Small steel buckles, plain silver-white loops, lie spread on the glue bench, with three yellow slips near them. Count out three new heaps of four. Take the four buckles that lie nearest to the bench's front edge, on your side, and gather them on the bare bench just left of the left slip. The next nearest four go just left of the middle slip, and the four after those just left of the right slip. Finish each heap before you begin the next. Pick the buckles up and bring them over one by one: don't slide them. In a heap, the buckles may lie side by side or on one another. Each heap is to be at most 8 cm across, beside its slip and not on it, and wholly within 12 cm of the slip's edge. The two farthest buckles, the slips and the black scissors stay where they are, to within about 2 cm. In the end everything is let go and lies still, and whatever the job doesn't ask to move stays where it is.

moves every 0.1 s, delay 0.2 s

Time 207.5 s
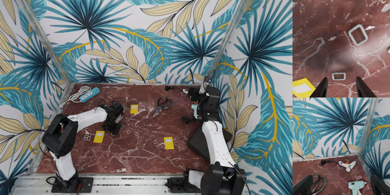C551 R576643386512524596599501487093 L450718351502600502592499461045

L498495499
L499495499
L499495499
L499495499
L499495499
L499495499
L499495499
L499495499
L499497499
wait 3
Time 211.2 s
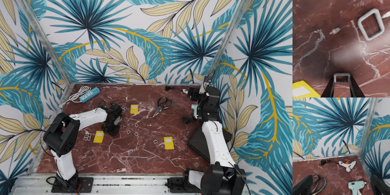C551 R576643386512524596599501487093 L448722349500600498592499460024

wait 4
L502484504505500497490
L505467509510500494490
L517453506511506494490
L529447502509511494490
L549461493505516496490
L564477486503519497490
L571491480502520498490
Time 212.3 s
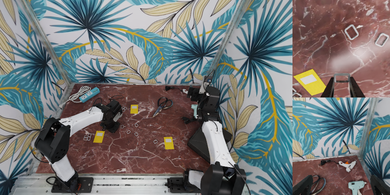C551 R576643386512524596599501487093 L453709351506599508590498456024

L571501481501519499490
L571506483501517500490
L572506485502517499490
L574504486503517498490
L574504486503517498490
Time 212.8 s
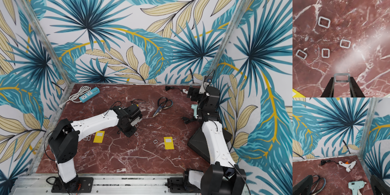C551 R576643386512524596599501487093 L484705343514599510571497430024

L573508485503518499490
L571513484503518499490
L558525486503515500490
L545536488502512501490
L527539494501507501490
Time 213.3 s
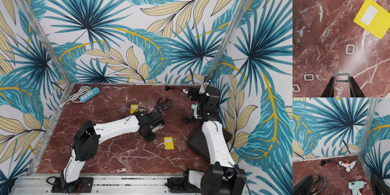C551 R576643386512524596599501487093 L513707337521597510553497415024

L519536500502503500490
L514525503
L510520502
L507518501
L505516500
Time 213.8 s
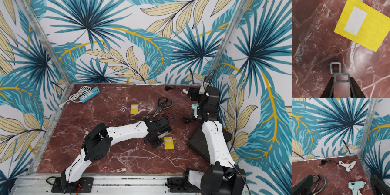C551 R576643386512524596599501487093 L519717336521597509549498413024

L504515499
L504514499
L503514499
L503514499
L503514499
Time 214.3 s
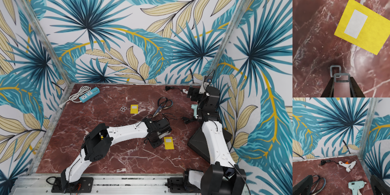C551 R576643386512524596599501487093 L519718336522597510549498413024

L503514499
L503514499
L503514499
L503512498
L503508499
L503507498
L503507498
L503507498
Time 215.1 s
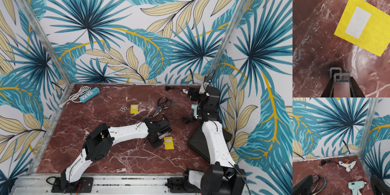C551 R576643386512524596599501487093 L519720336521597510549499413024

L503507498
L503507498
L503507498
L503507498
L503507498
L503506498
L503503499
L502502499
L502502499
L502502499
L502502499499501500514
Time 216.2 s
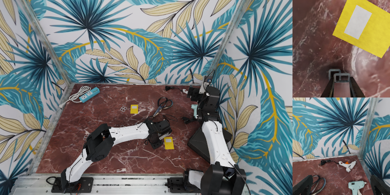C551 R576643386512524596599501487093 L519720336520597511548500412024

L502502499499501500511
L502502499499500500510
L501502500
hold
hold
L504485501501500497500
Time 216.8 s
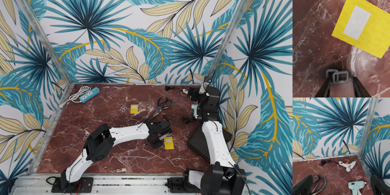C551 R576643386512524596599501487093 L520720336520597511548500412035

L506468502503500493500
L491457509500498497500
L477447515498496501500
L460448523496495504508
L444457529495493507508
L433473529494493510507
L432484524492494511500
L440496517493497509500
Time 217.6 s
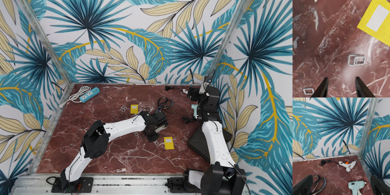C551 R576643386512524596599501487093 L507712345512599508555501416043

L447504512494498508500
L464507505496500504500
L480505502
L493499501
L498494502502501497500
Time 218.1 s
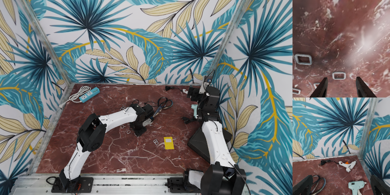C551 R576643386512524596599501487093 L488719351499600499559500419044

L500488503502500496500
L499488502502500497500
L498487500
L497487500
L497487499
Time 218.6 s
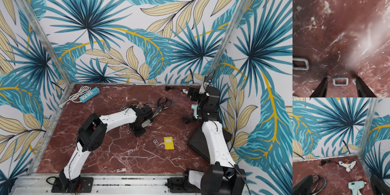C551 R576643386512524596599501487093 L489721351500600500558500418044

L497487499
L497487499
L497486499
L497486499
L497486499
L497486499
L497486499
L497486499
L497486499
L497486499
L498486500
L499487501
L498492501
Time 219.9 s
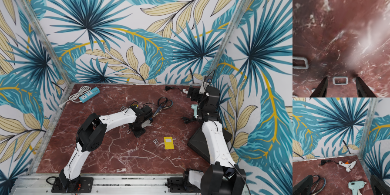C551 R576643386512524596599501487093 L489720351501600501558501418044

L497497500
L497498500
L497498500
L497498500
L497498500
L497498500
L497499500
L499498499
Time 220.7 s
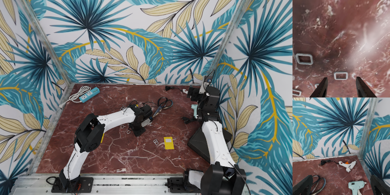C551 R576643386512524596599501487093 L489718351502600502558501418044

L500498499
L500499499
L501498499
L498499498499499500500
L495500498498498500500
L495500498498498500500
L495503498498498500500
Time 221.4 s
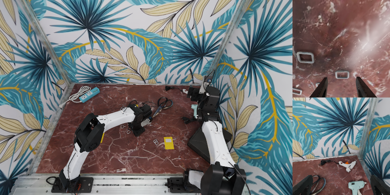C551 R576643386512524596599501487093 L488718351501600501558500419044

L498505497498498500500
L499507496497499501500
L500508497
L500510497
L500512497497499502500
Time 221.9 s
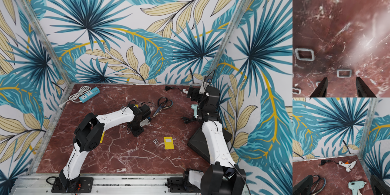C551 R576643386512524596599501487093 L486719351500600500559500419044

L499515497497499502500
L500515497497499502500
L499518497496499503500
L499521496496499503500
L498523496495499504500
L498524495495499504500
L498526495495499504500
L498524495495499504500
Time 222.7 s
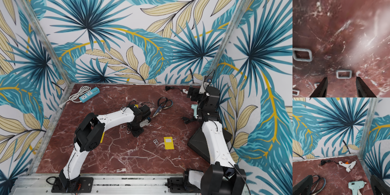C551 R576643386512524596599501487093 L485721350499600498559499419045

L498524495495499504500
L500500500500500500500
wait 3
L500501500500500500460
L500501500500500500460
L500501500500500500477
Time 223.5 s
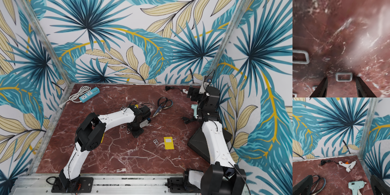C551 R576643386512524596599501487093 L485722350498600498559499419034

L500501500500500500477
L500502500500500500477
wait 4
L503485502503500497490
L505468505506500493490
L517454499507502491490
L529446492507504490490
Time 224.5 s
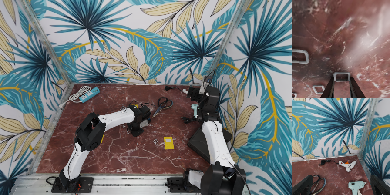C551 R576643386512524596599501487093 L485720350499600499559499419024

L543460482506506490490
L554477472505507491490
L557495466503507492490
L560503470504505490490
L554518480504503490490
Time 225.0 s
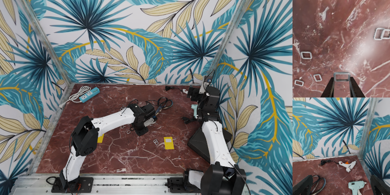C551 R576643386512524596599501487093 L498707344510599506551500414024

L548533486503501491490
L533542493501499495490
L520545496
L513536499
L511526499
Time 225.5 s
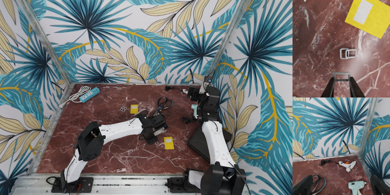C551 R576643386512524596599501487093 L512712337519598510546500411024

L511518499
L509515498
L507514497
L506515497
L505515496
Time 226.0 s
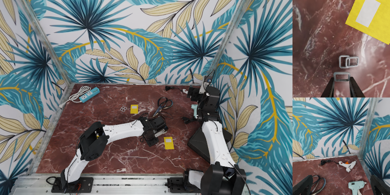C551 R576643386512524596599501487093 L513717338521597511547500412024

L505515496
L505515496
L505515496
L505515496
L505515496
L504513496
L504509497
L504508497
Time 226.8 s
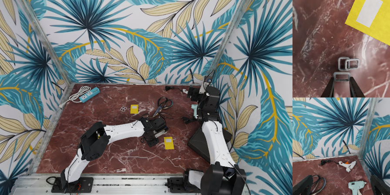C551 R576643386512524596599501487093 L514719338520597510548500412024

L504508497
L504508497
L504508497
L503508497
L504508497
L504508497
L503508497
L503508497
L504508497
L503508497
L503508497
L503508497
L503508497499500500514
L504508497499500500511
L503508497499500501510
L502508497
L502507497
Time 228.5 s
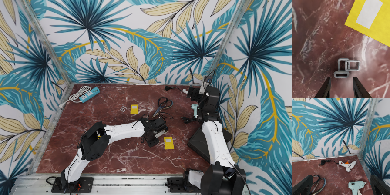C551 R576643386512524596599501487093 L514719338520597511548500412035

L502505498
L505488499501500497500
L508472501503500493500
L493461507501496497500
L478450513499493500500
L453454524496488504500
L432465534494485507500
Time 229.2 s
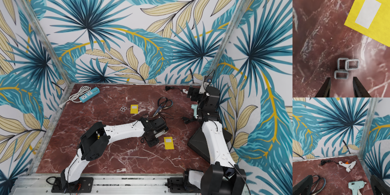C551 R576643386512524596599501487093 L513717338520597511548500412035

L416481538493483510505
L410495534491485513505
L426508522491490512500
L443515514493495509500
L467516505497499505500
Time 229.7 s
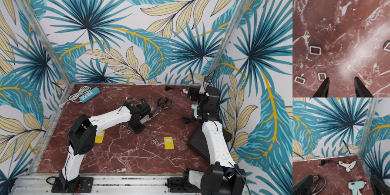C551 R576643386512524596599501487093 L483711354507600505568499427039

L484517500499502503500
L496509502501503500500
L501504505502502499500
L501501504502502499500
L501501502
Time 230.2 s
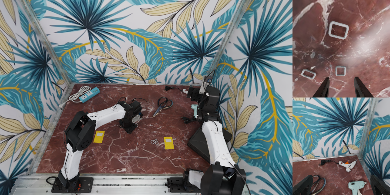C551 R576643386512524596599501487093 L475717354502600500570499429039

hold
hold
hold
hold
hold
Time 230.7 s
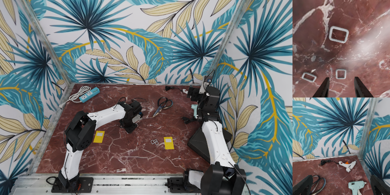C551 R576643386512524596599501487093 L475718355503600501570499428039

hold
L498502499499502501500
L496505499499503502500
L496506499498504503500
L495509498498503503500
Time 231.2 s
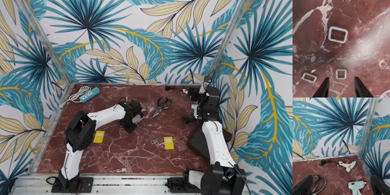C551 R576643386512524596599501487093 L475718355503600501568499427039

L495512498497502504500
L495513498497501504500
L495514497497500504500
L495513497497500504500
L495512498497499503500
